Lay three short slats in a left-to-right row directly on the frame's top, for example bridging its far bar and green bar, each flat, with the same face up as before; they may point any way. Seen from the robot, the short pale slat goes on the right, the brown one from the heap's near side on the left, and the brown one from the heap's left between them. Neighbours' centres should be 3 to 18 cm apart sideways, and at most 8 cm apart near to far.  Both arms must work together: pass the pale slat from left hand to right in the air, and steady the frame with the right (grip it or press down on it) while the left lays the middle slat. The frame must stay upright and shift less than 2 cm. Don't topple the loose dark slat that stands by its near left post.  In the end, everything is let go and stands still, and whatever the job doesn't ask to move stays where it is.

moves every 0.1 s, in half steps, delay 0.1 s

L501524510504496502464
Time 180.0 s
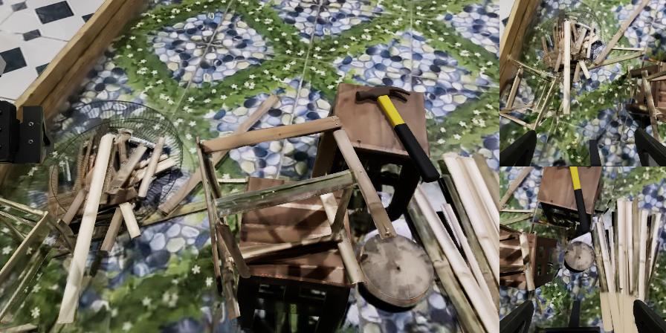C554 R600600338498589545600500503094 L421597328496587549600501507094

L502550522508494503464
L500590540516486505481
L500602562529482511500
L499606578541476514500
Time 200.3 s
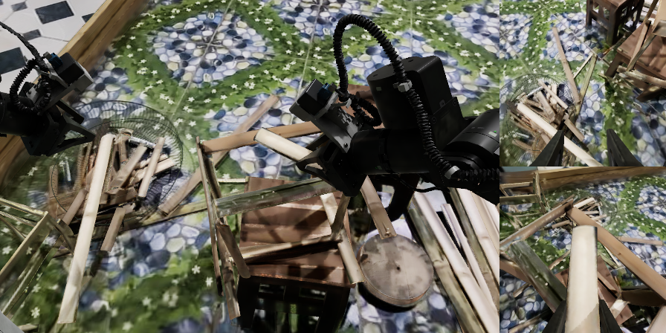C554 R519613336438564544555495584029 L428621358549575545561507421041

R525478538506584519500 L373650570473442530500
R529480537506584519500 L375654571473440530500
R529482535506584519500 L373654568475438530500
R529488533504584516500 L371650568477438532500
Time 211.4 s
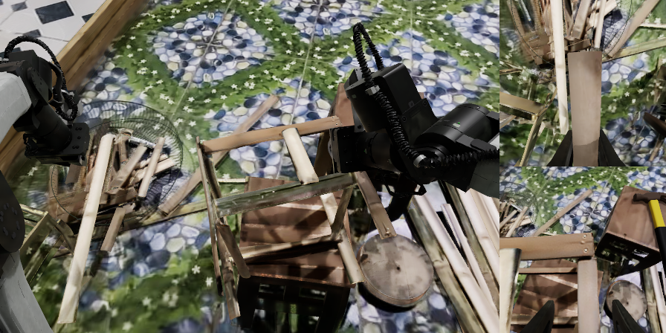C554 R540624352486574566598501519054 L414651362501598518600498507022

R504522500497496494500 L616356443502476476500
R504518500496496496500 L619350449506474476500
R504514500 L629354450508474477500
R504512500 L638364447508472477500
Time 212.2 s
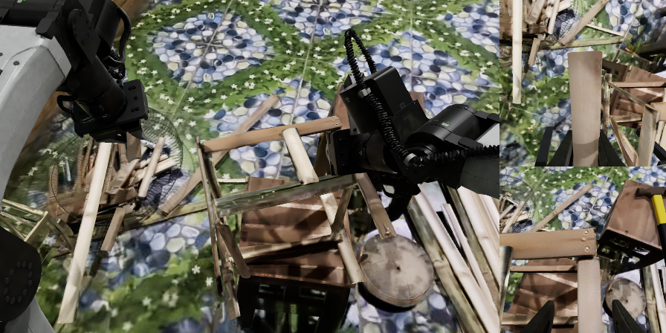C554 R539627352487576564598500519054 L456617350512597522596483521022

R504508498 L644474465500486496500
R504508498 L635488476500484498500
R504508498 L620504489500484500500
R504508498 L609514494500484502500
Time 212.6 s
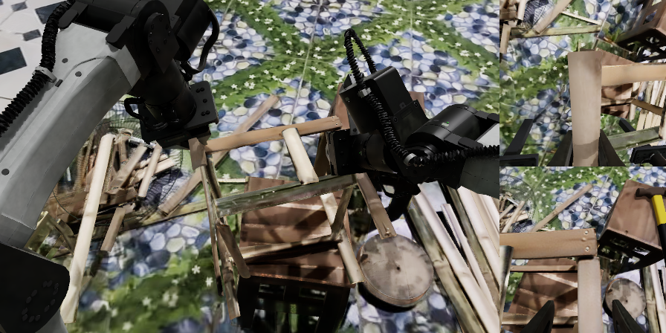C554 R539627352487576564598500520054 L482613343515596522596480521022

R504508498 L591518496500488504500
R502506498 L577518495500492504500
L557520497497496506500
L542522498497498508500
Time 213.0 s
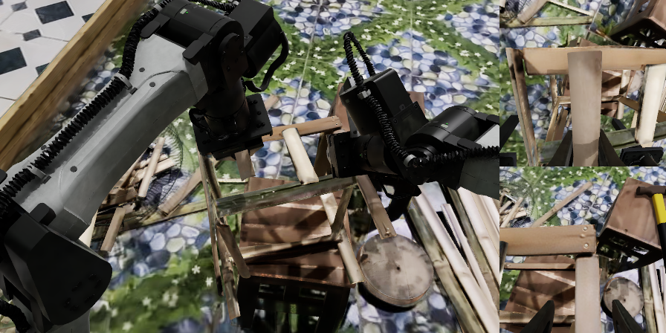C554 R540628352488577563598499521054 L498618341514597519596482523022

L526516500497500506500
L516512498499500506500
L506502501
L504496500
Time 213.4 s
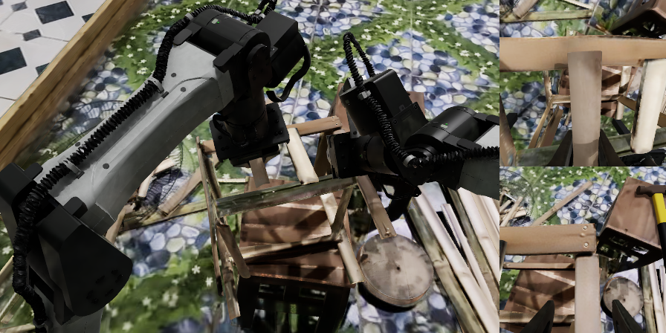C554 R540628352488577563598499521054 L502622341512598517596484523022

L504496502
R500496502 L504496502
R500496502 L504496502
R500496502 L504496502
L504496502
hold
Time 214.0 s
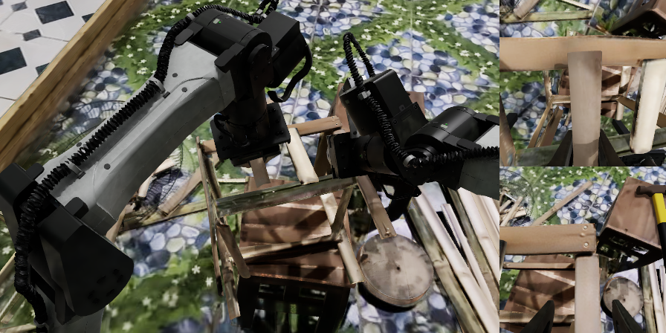C554 R540629352488577563598499521054 L502621341511598518596485523022

hold
R498496502
R498496502
hold
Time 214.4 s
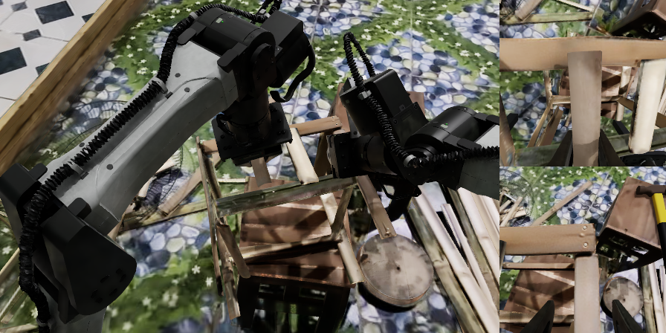C554 R540629352488577563598499521054 L502621341510598518596486523022

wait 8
R498498502502502500495
R498498502502502500495
R500498500502500500494
R502498502500502500494
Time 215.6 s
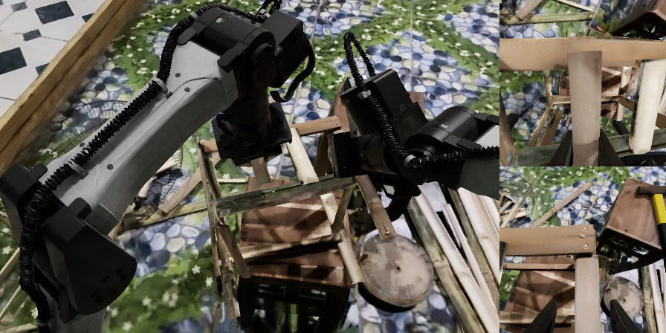C554 R540628352487577563598499521050 L502621341510598518596486523022

R502500500500502500494
R502500500500500498494
R500500500500500498494
R500500500500500498494
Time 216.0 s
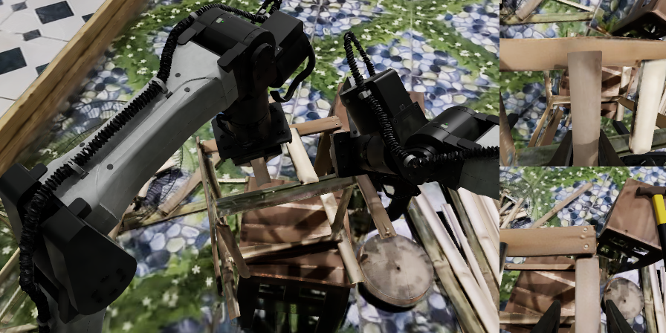C554 R540628352487576563598499521041 L502621341510598518596486523022

R500500500500502500494
R502500500500502500494
R502500500500502498494
R502500500500500498494
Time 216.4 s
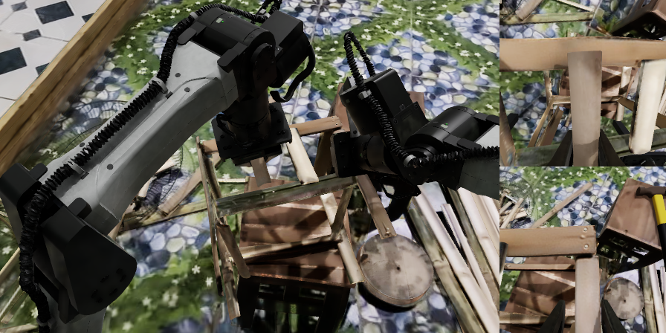C554 R540628352487576563598499521033 L502621341510598518596486523022

R502500500500500498494
R502500500500502498494
R500500500500502500494
R500500500500500500494
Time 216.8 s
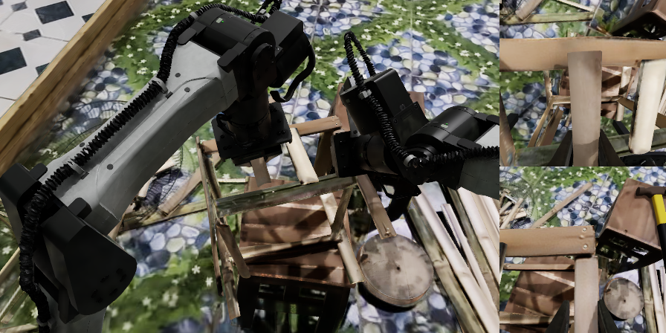C554 R540628352488576563598499520025 L502621341510598518596486523022

R502500500500502500494
R500500500500500500495
R500500498500500500495
R500500498500500500507 L504508498496502500500
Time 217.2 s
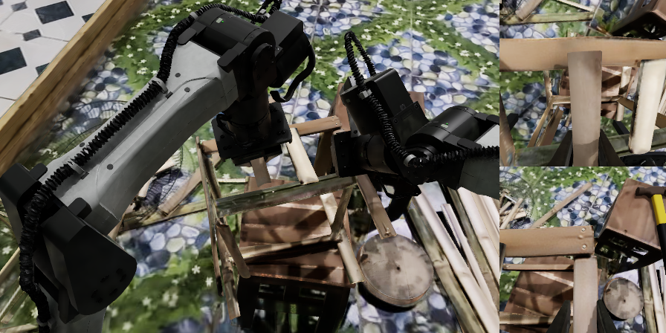C554 R540628352488576563598499520024 L502621341510598518596486523022

L508518499494502501500
L510524497492502503500
L511528493490504503500
L509524491490504501500
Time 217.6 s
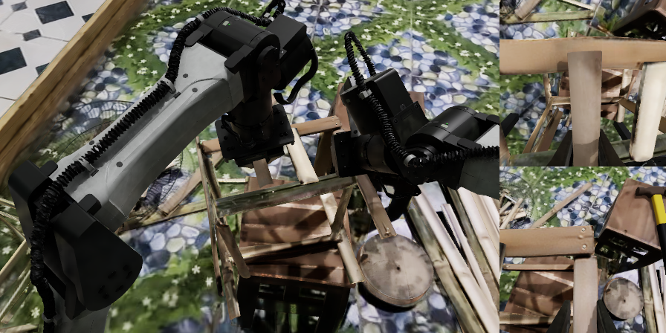C554 R540628352488576563598499520024 L503624341509598516597487523022

L507518491492502501500
L505514490492502499500
L505512490492502499500
L505508490492502499500
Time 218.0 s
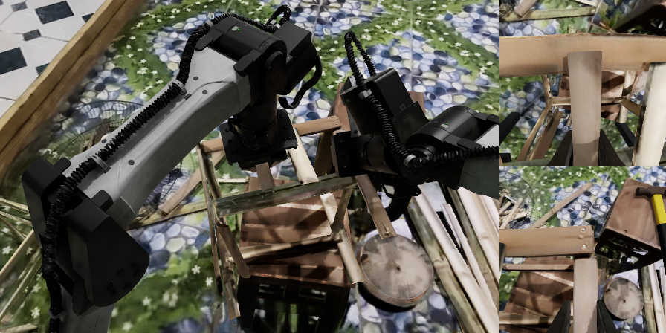C554 R540628352488576563598499520024 L504626341508599515597489522022

L503506490494502499500
L503504490494502499500
L501504488494502497500
L501504488494502497500
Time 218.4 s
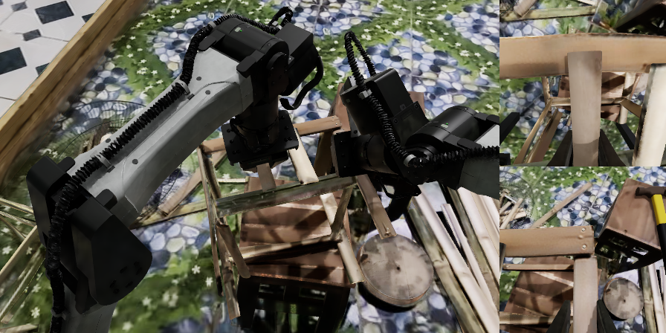C554 R540628352488576563598499520024 L505626342508599514597489522022

L501504488494502497500
L501504490494502499500
L501504490494502499500
L499504490
L499504490
L499504490
L499504490
L499504490
L499504492
L499502492
L499502494
L498502496
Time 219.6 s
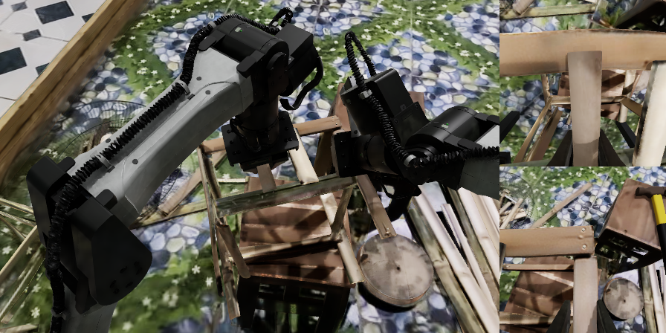C554 R540628352488576563598499520024 L505627341508599513597489522022

L498502496
L498502496
L498502496
L500502496
L498502496
L498502496
L498502496
L498502496
L498502496498500500526
L498502496498500500526
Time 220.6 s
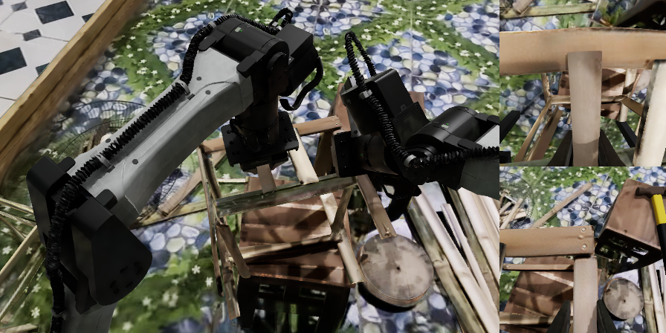C554 R540628352488576563598499520024 L505627341508599513597489522027

L498502498498500500516
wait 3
L494484495502500496500
L493464491507500495500
L481430486515500487500
L470396481524500480500
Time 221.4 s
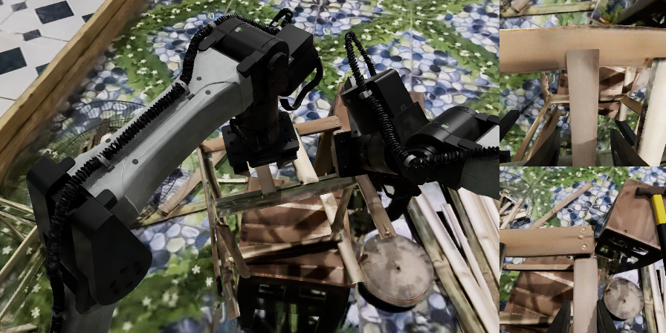C554 R540628352488576563598499520024 L505626340509599512597489522048

L419392490525504486500
L377406509525508494500
L341442527518512506500
L330472534513514513500
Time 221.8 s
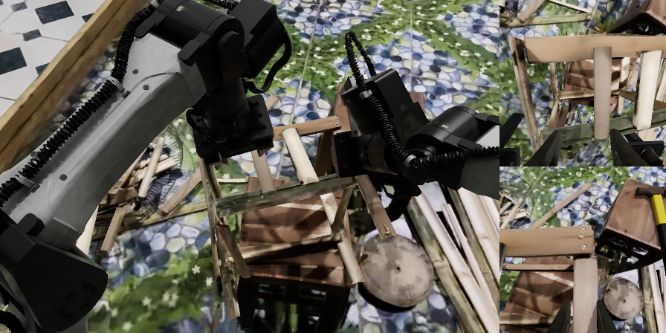C554 R540628352488576563598499520024 L493614339514597521596482520048

L335488529508520517500
L339490523510524519500
L343500526512526519500
L347514530514528519500
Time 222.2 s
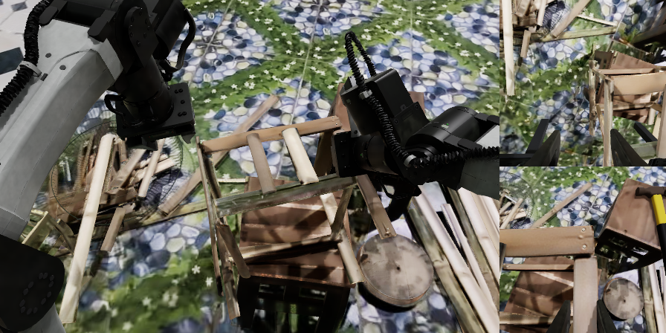C554 R540628352488576563598499520024 L465615345506598520598490518048

L362542537516528522500
L377562553522530522500
L398584563526530523500
L407594574530528525500
